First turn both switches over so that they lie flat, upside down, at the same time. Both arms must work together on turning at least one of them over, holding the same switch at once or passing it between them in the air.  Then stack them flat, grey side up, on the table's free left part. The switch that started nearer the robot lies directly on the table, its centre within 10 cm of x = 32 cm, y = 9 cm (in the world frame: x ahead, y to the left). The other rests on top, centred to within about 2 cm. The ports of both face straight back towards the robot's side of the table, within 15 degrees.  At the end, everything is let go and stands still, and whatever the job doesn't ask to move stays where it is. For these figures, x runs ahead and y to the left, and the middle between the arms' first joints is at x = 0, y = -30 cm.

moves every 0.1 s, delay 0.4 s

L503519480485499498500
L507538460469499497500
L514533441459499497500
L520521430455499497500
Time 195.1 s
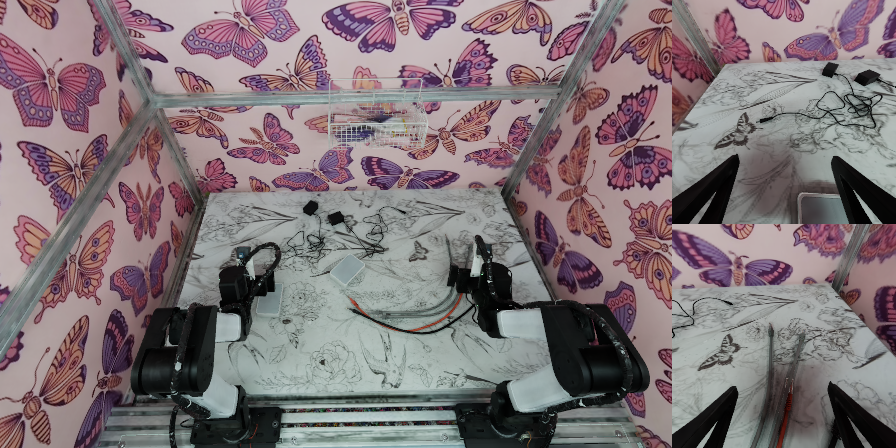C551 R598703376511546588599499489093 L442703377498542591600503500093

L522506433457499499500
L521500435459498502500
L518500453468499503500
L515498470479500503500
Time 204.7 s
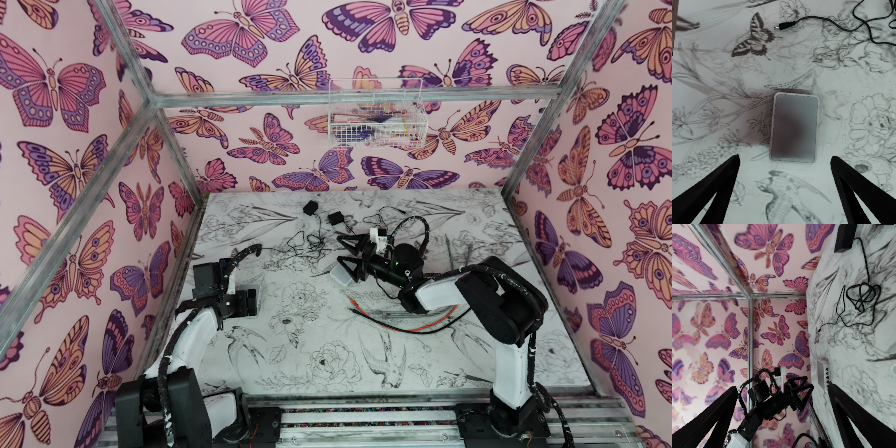C551 R502679376413502550501600498093 L433706350497586551600500505092

L498504497497498499500
L499503497
L499502499
L500500499
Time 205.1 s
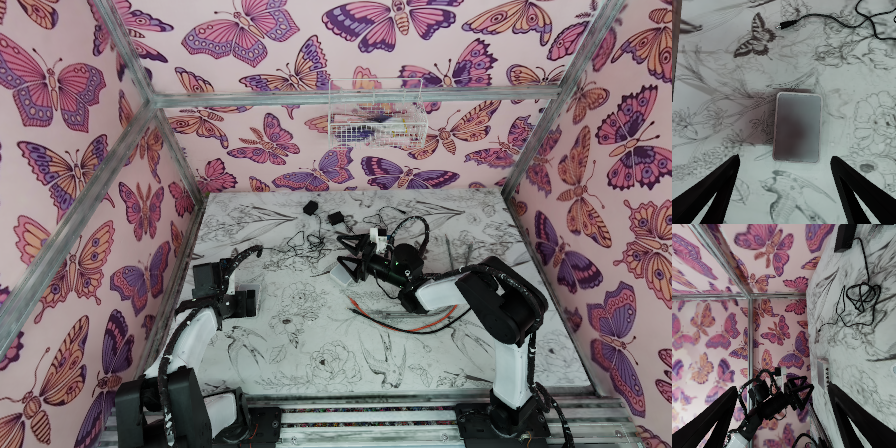C551 R502679376413502550501600498093 L432706350496587550600501506092

hold
hold
hold
hold
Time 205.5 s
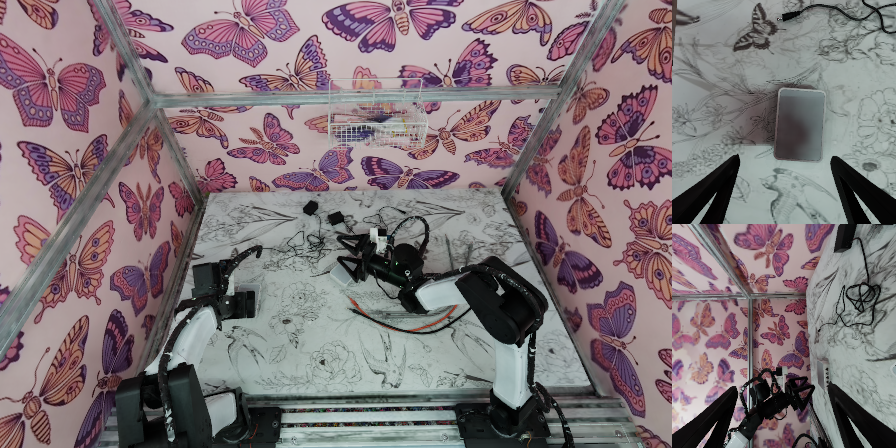C551 R502679376413502550501600497093 L432707349496588548600501506092

L503500504501502500500
L507500507502504500500
L511501510502506500500
L514501513502508501500
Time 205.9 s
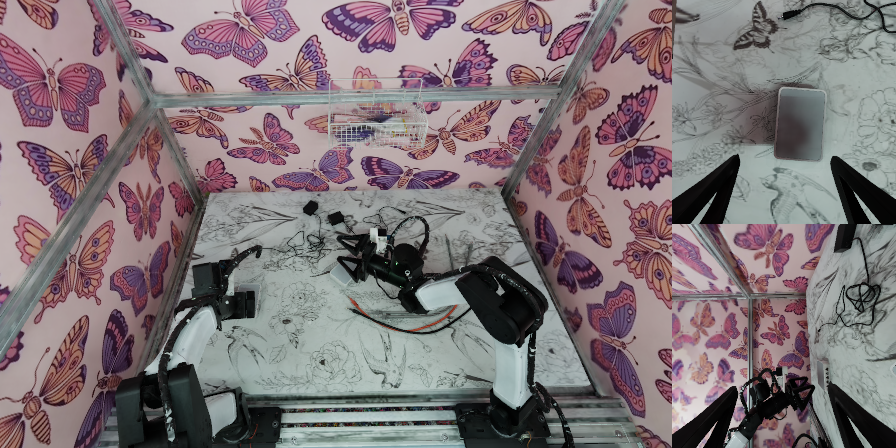C551 R502679376413502550501600497093 L432707349496588548600500507092

L512501513503507501500
L508502511503505501500
L504502508503503501500
L503503507503503501500
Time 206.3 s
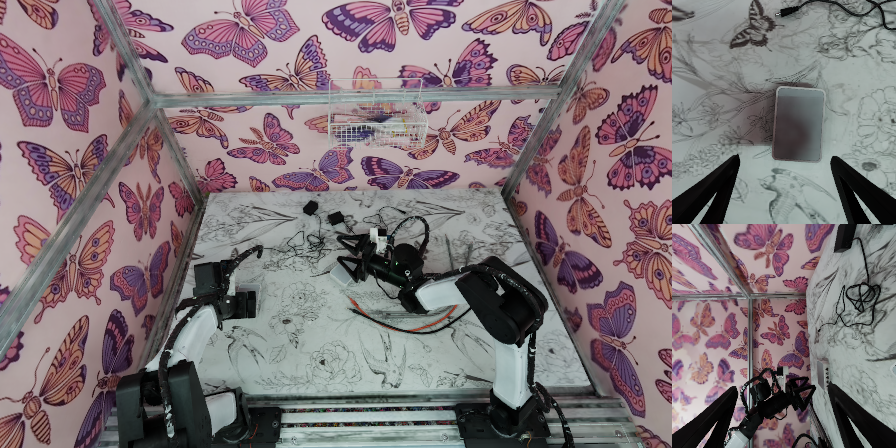C551 R502679376413502550501600497093 L434708350498588547600500504092

L503504505502502501500
L503505503502502500500
L503508505503502501500
L502511508505502501500
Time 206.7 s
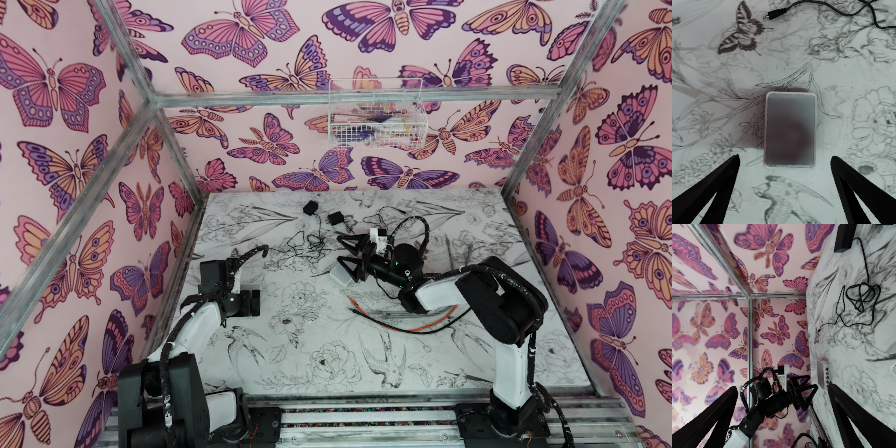C551 R502679376413502550501600497093 L435708352499588547600500502092

L502519506504502501500
L503526502502502500500
L504527497500502500500
L504525494499502500500
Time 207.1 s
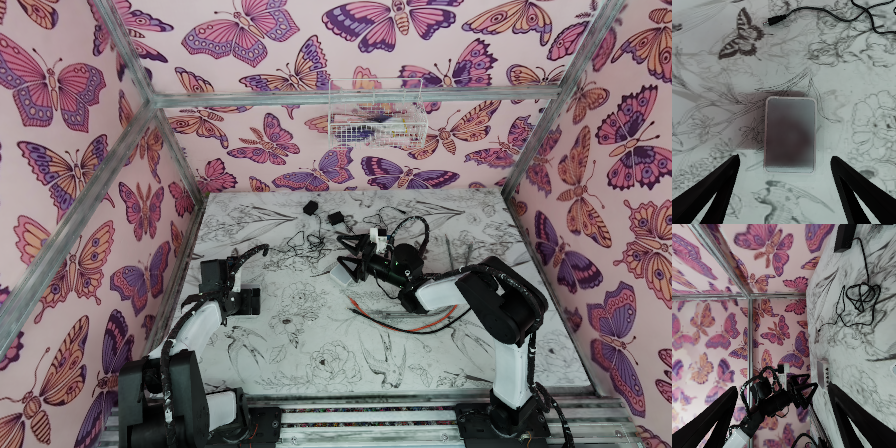C551 R502679376413502550501600497093 L435709354499587550600501501092

L504516495
L503510497
L503506498501502500495
L504506497500502500495
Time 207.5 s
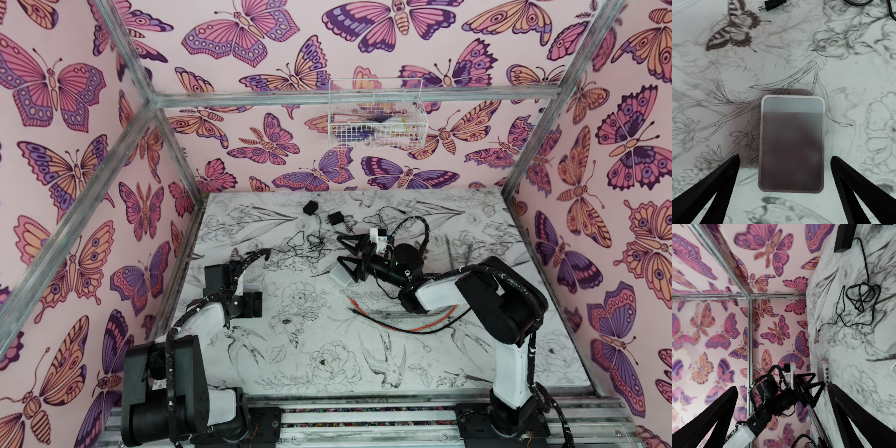C551 R502679376413502550501600497093 L435716353499588548600500501092

L504507496
L503507496
L503507496
L502504497
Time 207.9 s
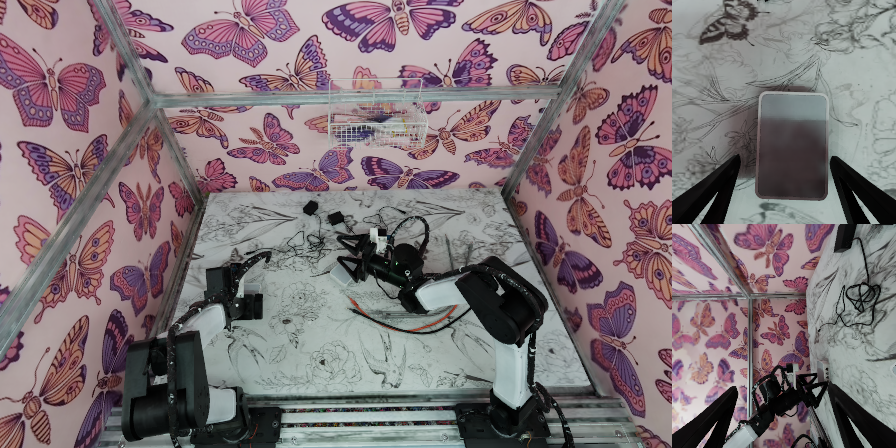C551 R502679376413502550501600497093 L435717353499587549600501501088

L502501499500502500493
L501500500501501500493
hold
hold
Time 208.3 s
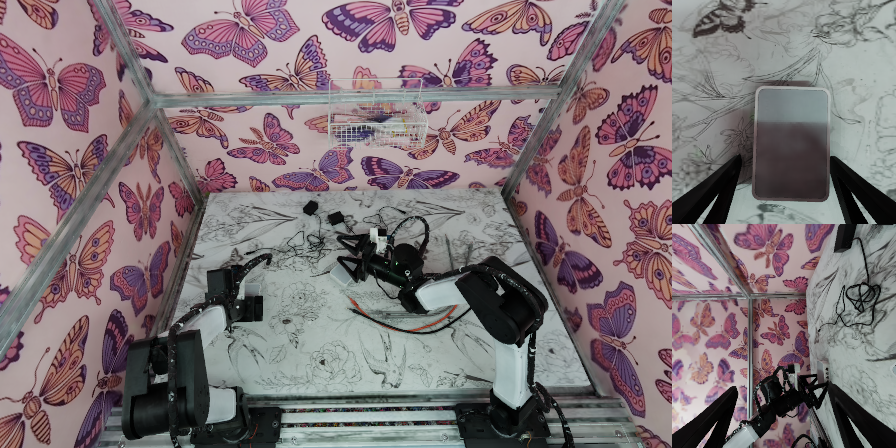C551 R502679376413502550501600497093 L435719352499588548600501501086

hold
hold
L501499501500500500493
L501499501500500500493
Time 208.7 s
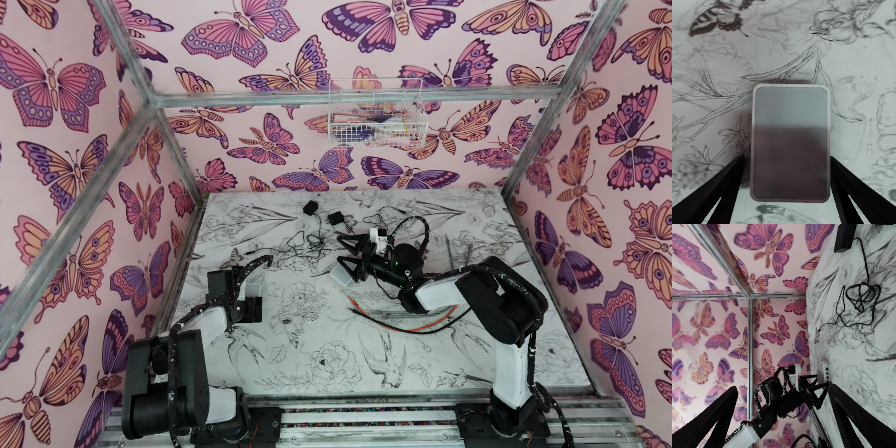C551 R502679376413502550501600497093 L436719352499588548600501500082

hold
hold
hold
hold
L499499500500500500460
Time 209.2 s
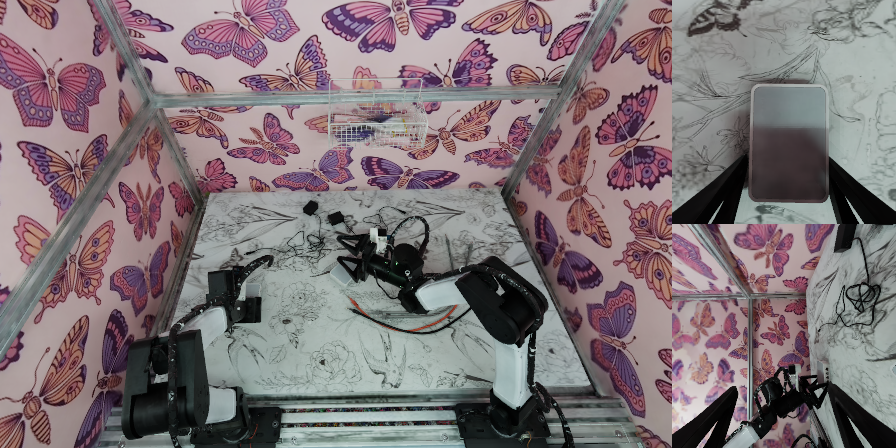C551 R502679376413502550501600497093 L436719352499588548600501500075

L499499500500500500460
L499499500500500500460
L499499500500500500460
L499499500500500500460
L500498495497500500490
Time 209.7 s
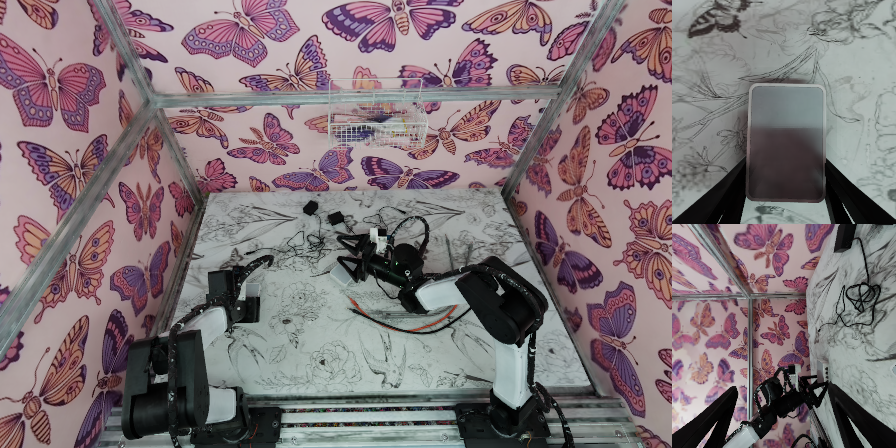C551 R502679376413502550501600497093 L436719352499587549600501500066

L501497490495500499490
L503481487493499498490
L504467486493498496490
L514445499501493486490
L525432510508488477490
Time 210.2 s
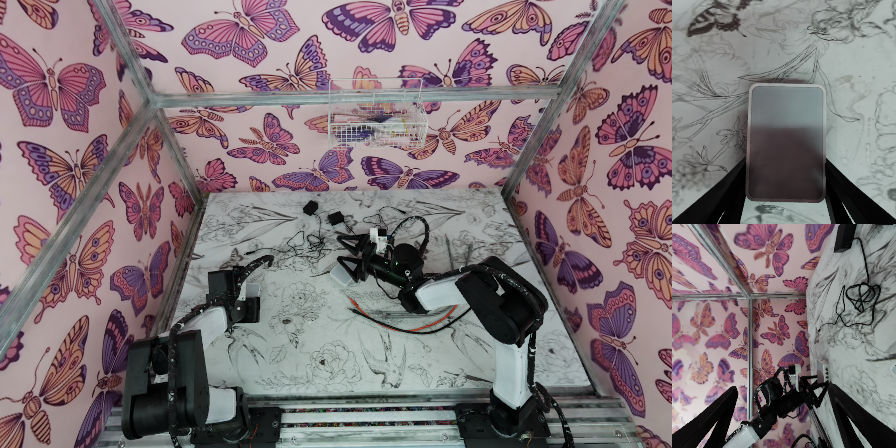C551 R502679376413502550501600497093 L436718351500589546600501499067

L543423519515484460490
L558418525521484448490
L569421527524491439490
L575422529528497436490
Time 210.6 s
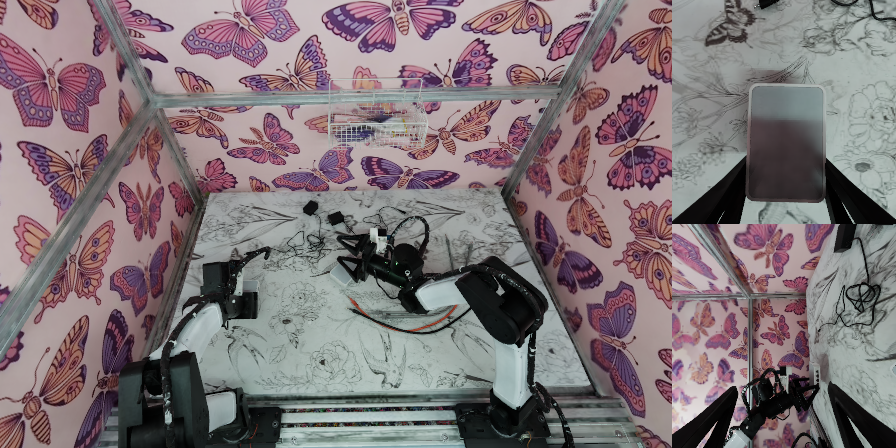C551 R502679376413502550501600497093 L440701353507585551599489506067

L577436526526506435490
L578449519523514435490
L575459514515520437490
L573462510510525439490
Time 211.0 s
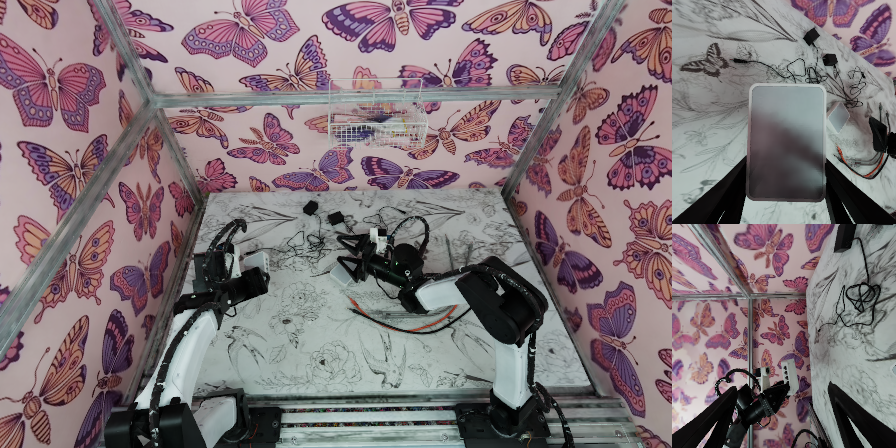C551 R502679376413502550501600497093 L459681360539559571578438508067

L568472508503524446490
L564484505497524451490
L551492502496520463490
L536495499497515475490
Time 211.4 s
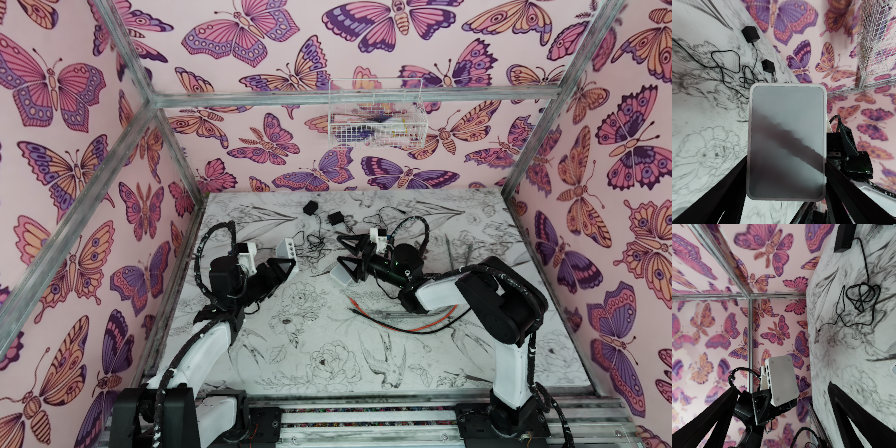C551 R502679376413502550501600497093 L475680364566531569542409501067

L519484497503509484490
L507471498510505491490
L503472499511503494490
L503481499508502497490
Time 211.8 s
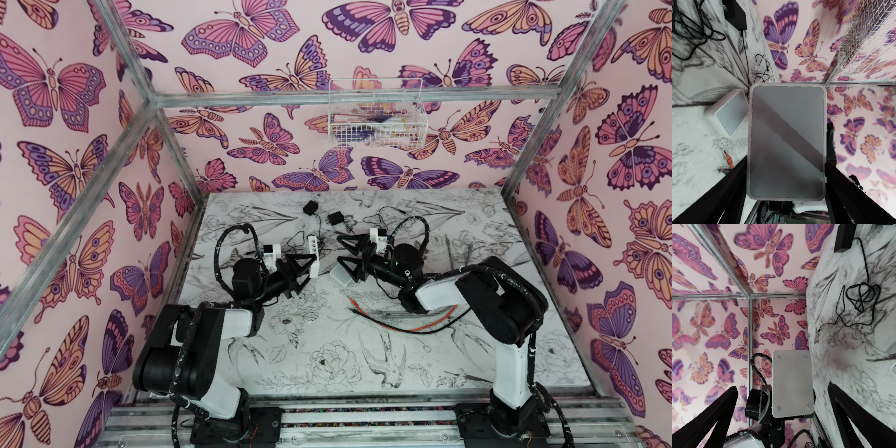C551 R502679376413502550501600497093 L491687366583514554509401512067

L502485499507502498490
L502486500507501498490
L502487500507501498490
L501490500505501499490
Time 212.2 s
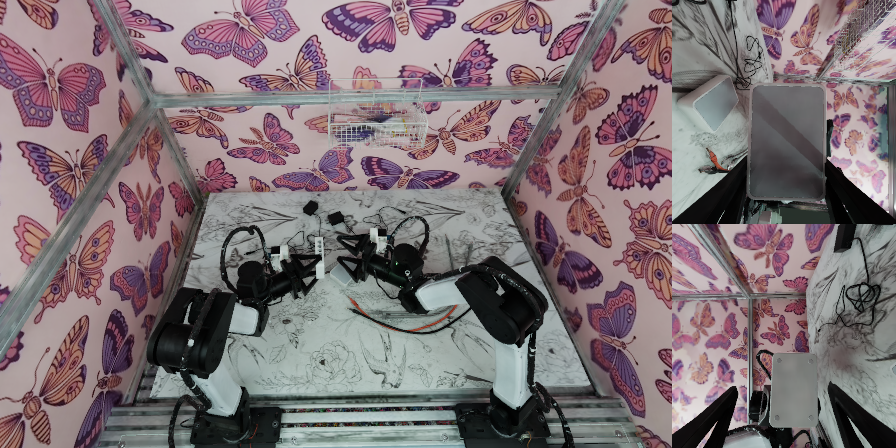C551 R502679376413502550501600497093 L492683366585508553503400509067

L501494500503501500490
L501498501
hold
hold
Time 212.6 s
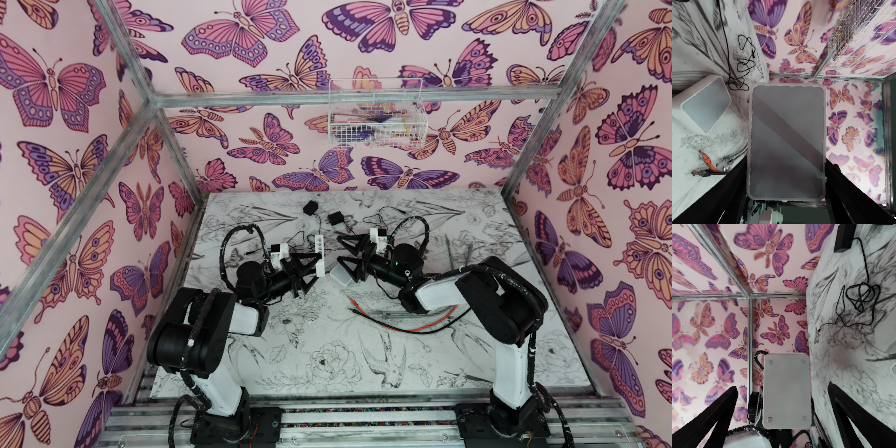C551 R502679376413502550501600497093 L492680366585503552501400505067

hold
hold
hold
R500498500 L505501501500497500490
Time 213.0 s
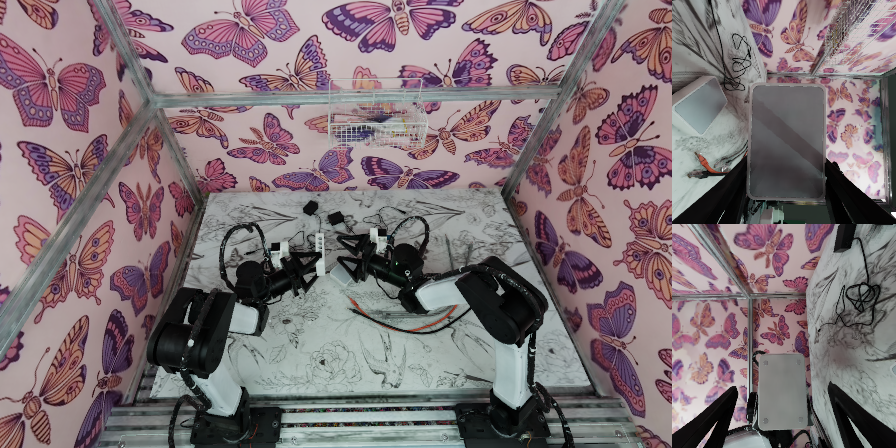C551 R502679376413502550501600497093 L493679366586503551501400504067

R500496500501500501500 L509501502500495500490
R500496500 L520501499500495500490
R500496500 L525501498500495500490
R500496500 L526501494500497500490
R500496500 L522501493500499500490
R500496500501500501460 L510501498
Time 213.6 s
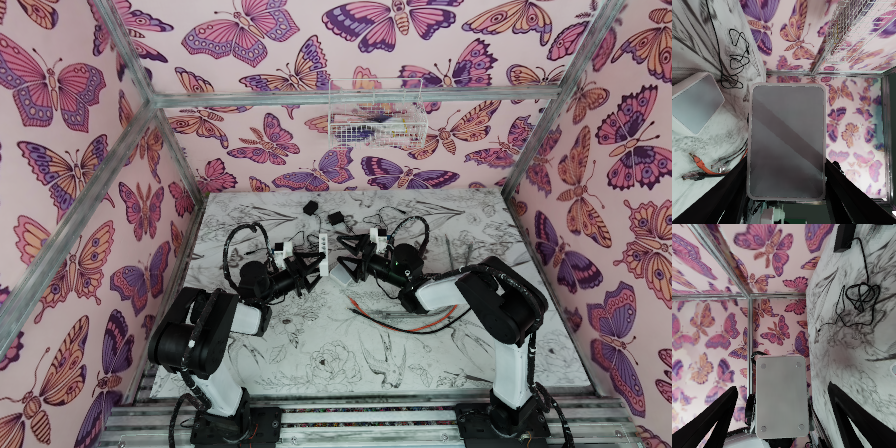C551 R502679376413502550501600497093 L497679365586503551502400503067

R499497500501500501460 L501501502500497500490
R500497500501500501460 L496501505500496500490
R500497500501500501460 L496500505500496500490
R500497500501500501460 L496500505500496500490
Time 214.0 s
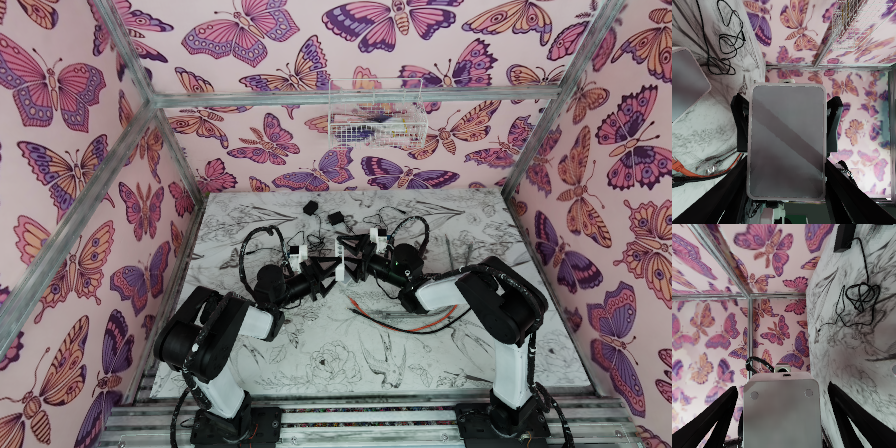C551 R502679376413502550501600497075 L506679361588503548502400503067

R499497500501500501460 L496501505500496500490
R500497500 L496500504500497500527
R500497500 L496500503500498500527
R501501501501500498490 L488500501500499500524
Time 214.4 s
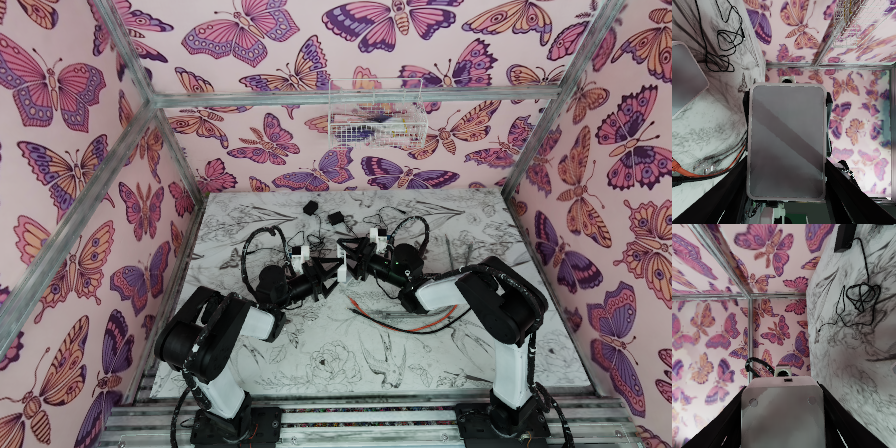C551 R502679376413502550501600498067 L506679361588503548502400503067

R502507501501501494490 L483501495500503500500
R513517503503503481490 L475507496500502504500
R523527503504505469490 L474514494499502508500
R542529504506506454490 L484526493500502519500
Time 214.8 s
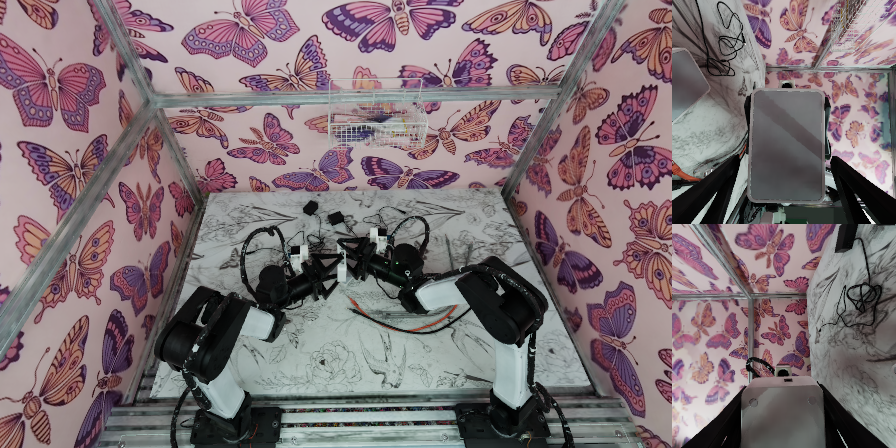C551 R502679376413501550500600498067 L505679362586503551502400503092

R558529506507507444490 L494537493499502529500
R569531507506504438490 L502541494500505542500
R572535506503501434490 L506538497502507551500
R571541506500495432490 L508532500504512557500
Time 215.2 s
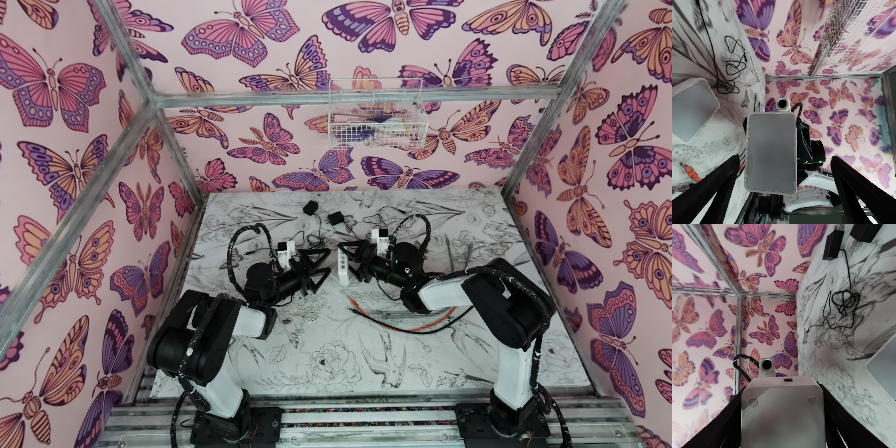C551 R508683376418521553527596504067 L495679366582507557511401497092

R573546503497491431490 L506533498504516561500
R571547503495486433490 L503546498502521564500
R568547505493483435490 L500556497501525567500
R554550508493484446490 L500570498499530567500
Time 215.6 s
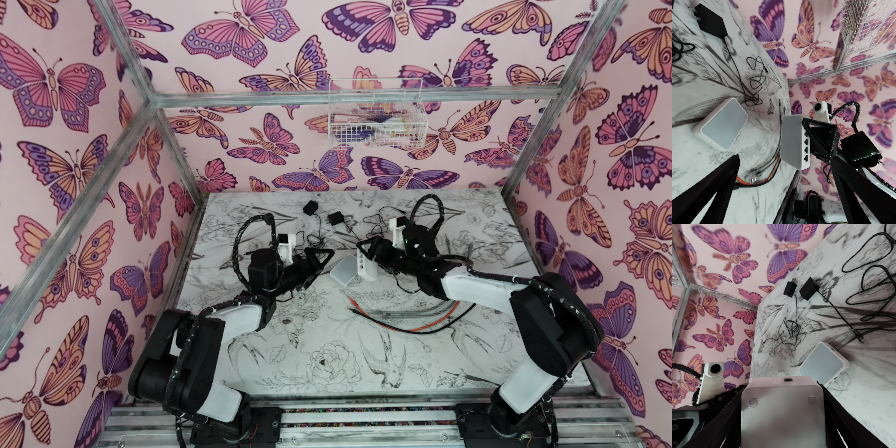C551 R525687381439553559570571509067 L498680370576530558546412485092

R544551508493486457490 L500573497498533566500
R530548501493491472490 L502567497499531555500
R519541500494495483490 L504559498500529545500
R513530497495498490490 L502550493497521530500
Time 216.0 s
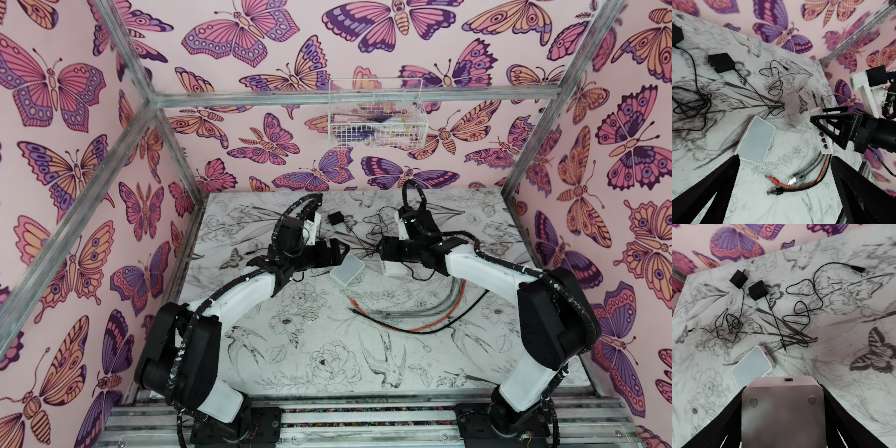C551 R542696386471578555596522519067 L503684377557562553582456464092

R510525494495499493490 L501543491495513518500
R510520493495500495490 L497531488493507510500
R510518493494501495490 L497522487492504506500
R509516493494501495490 L498517487492503504500
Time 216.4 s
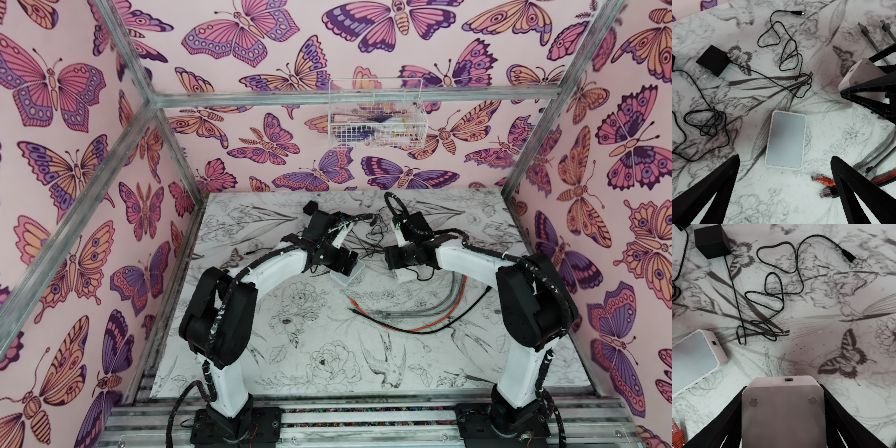C551 R547708387483585550596503527067 L507701381535583544579499438092

R509515493494502496490 L499516486492502503500
R509515493494502496490 L500516486491502502500
R509514494495502496490 L500516486491502502500
R508513494495501496490 L500516486491502502500
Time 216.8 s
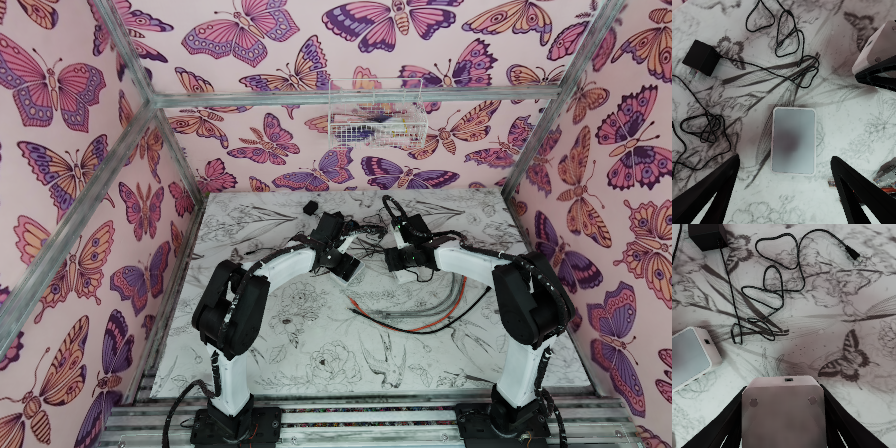C551 R547709387483585550596502528067 L506703381532584544577504436092

R506509494496501497490 L500514486492502501500
R504505495497501498490 L500510489494501500500
R502502497 L501504493496501499500
L501503496
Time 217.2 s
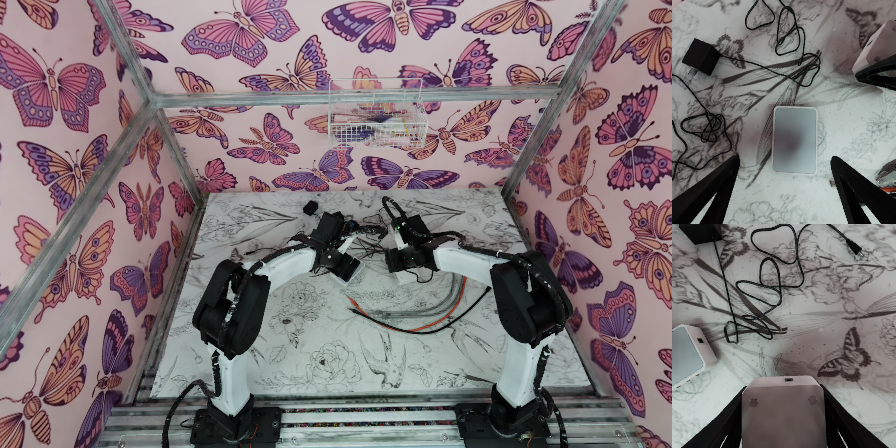C551 R549711387485586549596501527067 L506705381531585542576504436092

L501502498
hold
hold
hold
